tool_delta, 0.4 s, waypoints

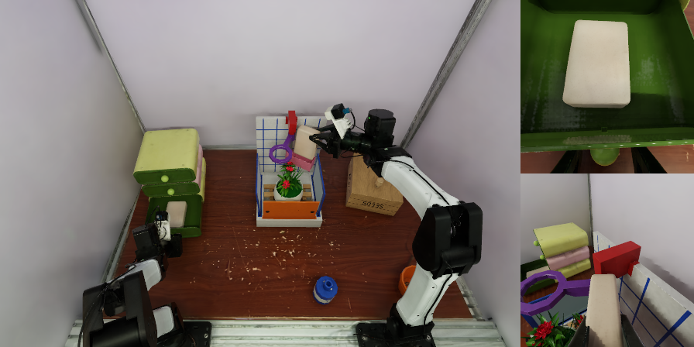R 162 566 612, -85 21 49, 50 -1 87, 22. L -312 845 406, -3 70 71, 100 -2 6, 45. Camera 883, -1 78 63, 100 1 0

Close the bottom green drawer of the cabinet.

R499500501500500500499 L567492537504534501499
